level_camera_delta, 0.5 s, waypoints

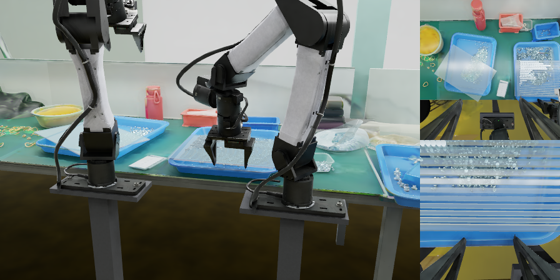R 51 370 974, 5 98 20, 97 0 -24, 76. L -243 94 1163, 10 88 46, 97 1 -23, 92. Camera 418, 0 30 95, 100 0 0

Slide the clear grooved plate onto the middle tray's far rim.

R504508497500500500501 L500500500500500500501
